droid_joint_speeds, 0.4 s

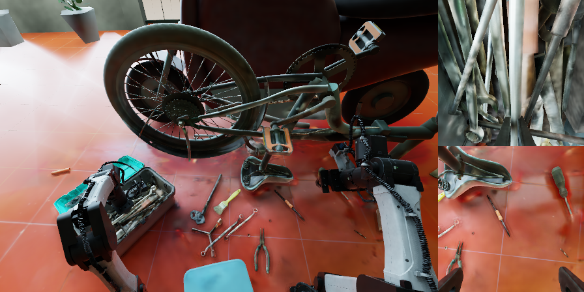R joints -12 77 98 -84 -6 -12, 277 -354 317, 48 0 -88, 2 -100 1, 94. L joints 20 107 80 -62 -2 65, 325 434 81, 1 5 -100, -71 -70 -4, 8. Camera -79 33 887, 69 -1 -72, -4 -100 -2

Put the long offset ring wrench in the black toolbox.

[0.00, 0.00, 0.00, 0.00, 0.00, 0.00, 0.00, -0.01, 0.04, -0.05, 0.08, -0.01, 0.01, 1.00]
